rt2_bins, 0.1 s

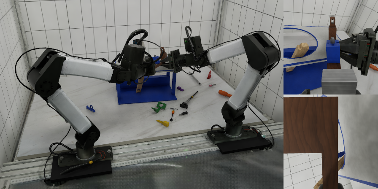R 345 -87 216, 68 66 -31, -31 -12 -94, 12. L 223 8 263, 81 -56 -20, -50 -82 27, 43. Camera -759 259 685, 85 -19 -49, -22 -98 0

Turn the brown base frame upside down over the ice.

0 128 128 128 128 128 128 255 128 128 128 128 128 128 255
